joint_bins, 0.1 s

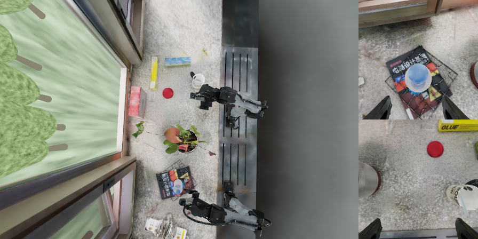R joints -14 78 99 -84 -5 -11, 278 -363 313, 46 -2 -89, -3 -100 0, 93. L joints -11 71 71 -44 1 0, 348 243 264, 70 -14 -70, -20 -98 0, 65. Camera 397 -149 1437, 0 -7 -100, -100 -4 0

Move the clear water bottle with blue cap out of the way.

128 128 128 128 128 128 255 128 128 128 128 128 128 179
